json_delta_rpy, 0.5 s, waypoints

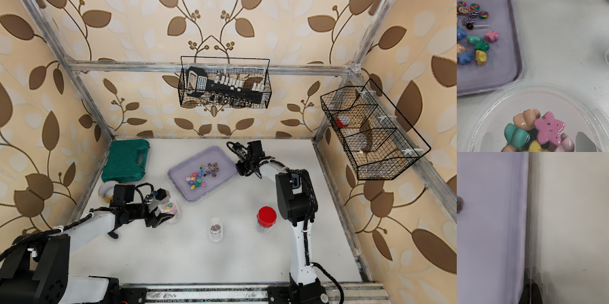R 547 -128 19, 51 41 -75, 62 -78 -1, 0. L 292 165 73, 33 -74 -59, -90 -43 2, 65. Camera -61 -50 850, 64 -3 -77, -1 -100 2

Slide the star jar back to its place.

{"right": {"position": {"x": -0.9, "y": -19.9, "z": 15.3}, "rotation": {"roll": -0.3, "pitch": 1.6, "yaw": 0.6}}, "left": {"position": {"x": 5.1, "y": 7.3, "z": 14.0}, "rotation": {"roll": -0.1, "pitch": -1.1, "yaw": -1.5}, "grip": 0.49}}
